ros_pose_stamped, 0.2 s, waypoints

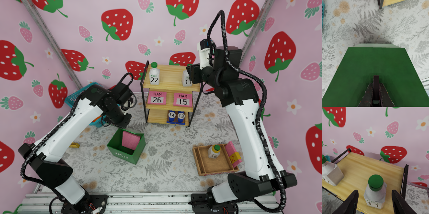R 432 -200 462, 91 29 -31, 30 -95 0, 49. L 290 118 239, 16 -6 -99, -36 -93 -1, 9. Camera -52 -59 791, 63 0 -77, -1 -100 0
right_pose: {position: {x: 0.4316, y: -0.2005, z: 0.4621}, orientation: {x: -0.799, y: -0.122, z: -0.582, w: 0.091}}
right_gripper: {position: 0.0490}
left_pose: {position: {x: 0.2895, y: 0.1175, z: 0.2388}, orientation: {x: 0.979, y: -0.184, z: 0.084, w: 0.012}}
left_gripper: {position: 0.0086}

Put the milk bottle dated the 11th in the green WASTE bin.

right_pose: {position: {x: 0.4563, y: -0.1962, z: 0.4481}, orientation: {x: -0.798, y: -0.123, z: -0.584, w: 0.088}}
right_gripper: {position: 0.0497}
left_pose: {position: {x: 0.2899, y: 0.1171, z: 0.2389}, orientation: {x: 0.978, y: -0.187, z: 0.086, w: 0.015}}
left_gripper: {position: 0.0024}
